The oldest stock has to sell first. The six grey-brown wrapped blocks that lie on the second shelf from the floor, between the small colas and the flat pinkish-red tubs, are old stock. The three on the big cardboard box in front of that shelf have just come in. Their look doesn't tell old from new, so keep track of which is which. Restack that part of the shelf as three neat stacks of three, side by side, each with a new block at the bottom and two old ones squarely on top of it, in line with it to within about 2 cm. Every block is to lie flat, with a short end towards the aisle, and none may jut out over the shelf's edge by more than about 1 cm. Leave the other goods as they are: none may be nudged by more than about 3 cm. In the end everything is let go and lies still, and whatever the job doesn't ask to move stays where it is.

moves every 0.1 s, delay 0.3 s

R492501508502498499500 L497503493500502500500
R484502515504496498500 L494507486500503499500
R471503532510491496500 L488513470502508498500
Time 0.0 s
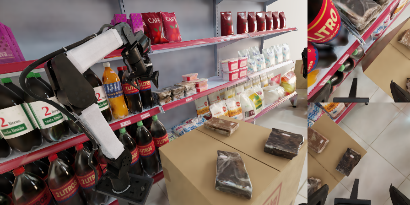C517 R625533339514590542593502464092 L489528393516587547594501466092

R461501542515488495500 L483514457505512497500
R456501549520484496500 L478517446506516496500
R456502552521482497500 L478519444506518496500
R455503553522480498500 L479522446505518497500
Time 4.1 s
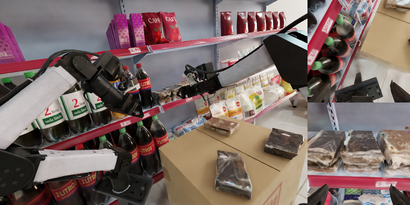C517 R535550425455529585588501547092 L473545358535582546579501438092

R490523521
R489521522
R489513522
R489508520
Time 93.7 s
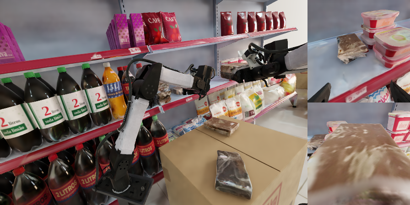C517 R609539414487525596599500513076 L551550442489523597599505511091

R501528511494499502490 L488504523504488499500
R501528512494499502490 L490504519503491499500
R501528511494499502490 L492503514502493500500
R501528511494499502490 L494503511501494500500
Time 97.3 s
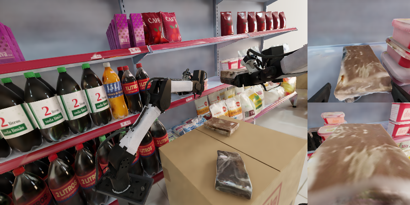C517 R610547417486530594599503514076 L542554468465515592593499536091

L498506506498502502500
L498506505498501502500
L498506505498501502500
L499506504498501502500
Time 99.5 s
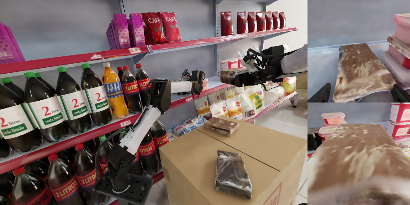C517 R610547417486530594599502514076 L541555471466517592594502535091

L507502497
L506502496
L506503496
L506503496
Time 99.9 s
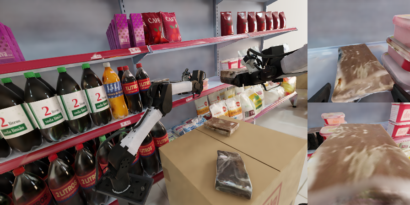C517 R610547417486530594599502514076 L542555472464516592593503536091

L506503496
L506503496
L506503496
L505503496
L505503496
L505503496
L505500496
L504499497
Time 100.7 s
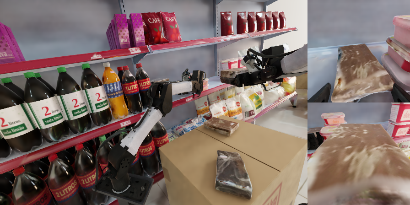C517 R610547417486530594599502514076 L542555472464516592593501536091

L504499497
L503498497
L502496498
L501495500
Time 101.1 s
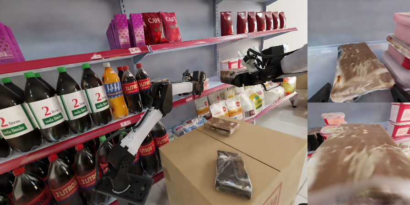C517 R610547417486530594599502514076 L542556471464516592593502536091

L500494500
L500494500
L500494500
L500494500
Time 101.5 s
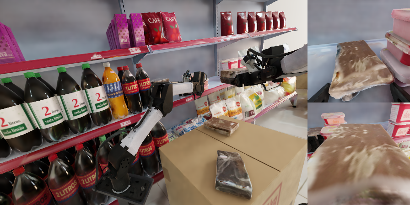C517 R610547417486530594599502514076 L543557471465517592593502536091

L500494500
L500494500
L500494500
L500494500
L500494500
L499495500
L499495500
L499496500
L499498500
hold
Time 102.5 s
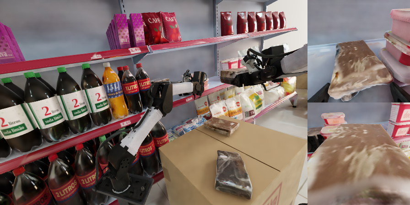C517 R610547417486530594599502514076 L543556471466517592594502535091

L498501501
L498501501
L498501501
L499500502
L498500502
L498500503
L494503505
L491503506
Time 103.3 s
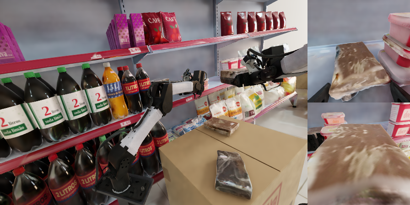C517 R610547417486530594599502514076 L544555470466517593594501534091

L490504508
L490505508
L488506508
L486506510499500501500
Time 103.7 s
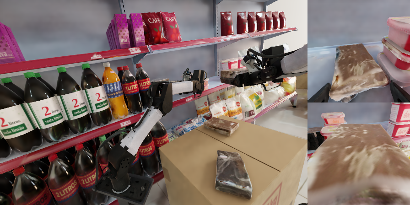C517 R610547417486530594599502514076 L544554471466516593594500534091

L486506511
L488506512498501502500
L492506511
L495507511
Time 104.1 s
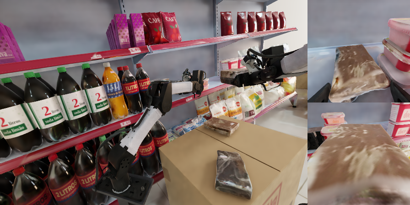C517 R610547417486530594599502514076 L543554471467515593594499533091

L495506509
L495506508
L495515508498499502500
L494517508498499503500
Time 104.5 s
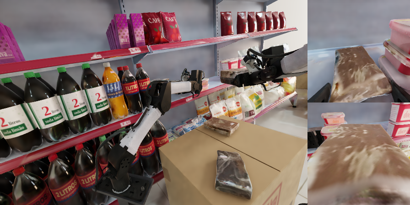C517 R610547417486530594599502514076 L543552473468515594595500532091

L494516508498499503500
L494517508498499503500
L495518507497499502500
L497518505498500502500
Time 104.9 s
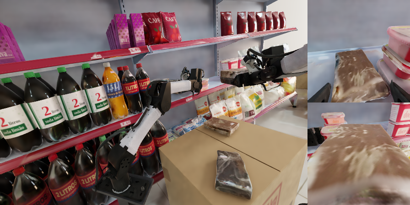C517 R610547417486530594599502514076 L543551473469514594595499532091

L500516503
L501512501
L500511500498500502500
L500510500
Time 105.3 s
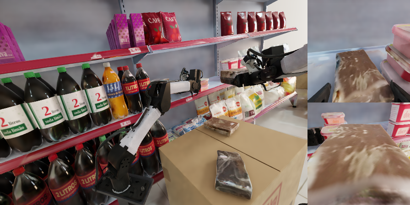C517 R610547417486530594599502514076 L541552475468514594595499533091

L500507500
L500503500
hold
hold
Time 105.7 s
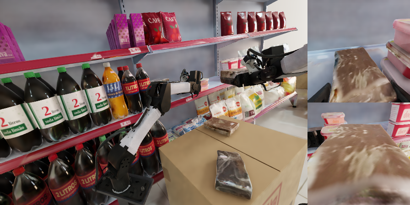C517 R610547417486530594599502514076 L541554475468515594595501532091

hold
L499500500
L498501500
L496500500
L494497500
L491494499500499499500
L488494498
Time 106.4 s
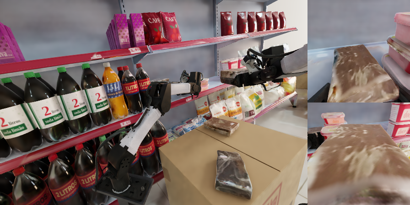C517 R610547417486530594599502514076 L541556475468516593595502532091

L486494497
L484494497499498501500
L485494498499497501500
L486493499499497501500
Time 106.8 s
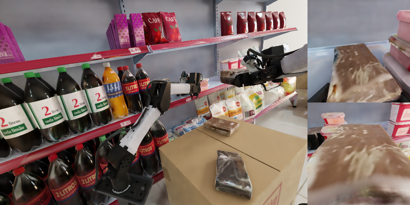C517 R610547417486530594599502514076 L540557475469516594595500532091

L486493500500497501500
L487492500500497501500
L487493500500497501500
L488493500500497501500
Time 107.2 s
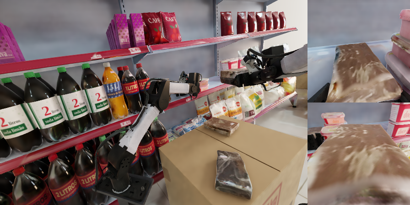C517 R610547417486530594599502514076 L539557474469516594595500531091

L488493500500497501500
L489493501500497501500
L491493501500497501500
L492493501501497501500
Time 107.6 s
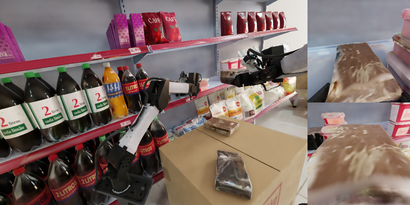C517 R610547417486530594599502514076 L539557474469517594595500531091

L494492501502497500500
L494493500
L494493500
L496494500
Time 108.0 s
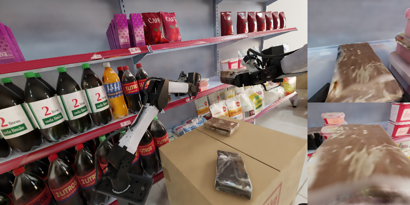C517 R610547417486530594599502514076 L538557474468517593595501532091

L497494500
L500494500
L502495499
L504495499
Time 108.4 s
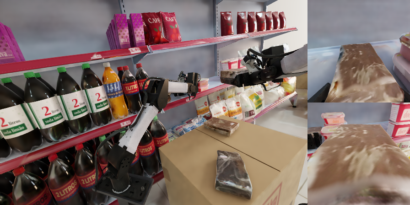C517 R610547417486530594599502514076 L536557474465517592594503535091

L504495499
L506495500
L508495502
L507494502502499499500
L506496503503498498500
L506508503
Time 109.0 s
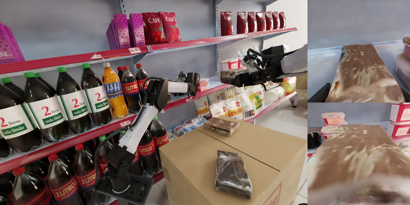C517 R610547417486530594599502514076 L535556474465517592594503535091

L505516503499499501500
L506518502
L507516502
L507516502
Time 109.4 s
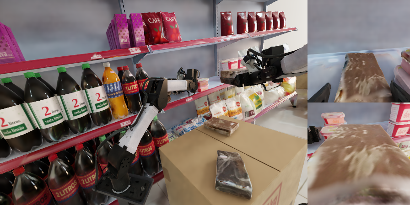C517 R610547417486530594599502514076 L534551475462514591592500538091

L507516502
L507516502
L507514502
L506507501
